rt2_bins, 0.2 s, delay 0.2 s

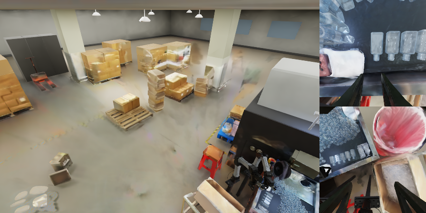R 280 -241 309, 47 -2 -88, -1 -100 1, 92. L 286 87 74, 26 12 -96, 27 -96 -5, 39. Camera 671 -1676 2077, -76 36 -54, 43 90 0

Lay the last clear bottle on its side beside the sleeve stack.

0 128 128 128 128 128 128 0 128 127 132 127 126 128 146
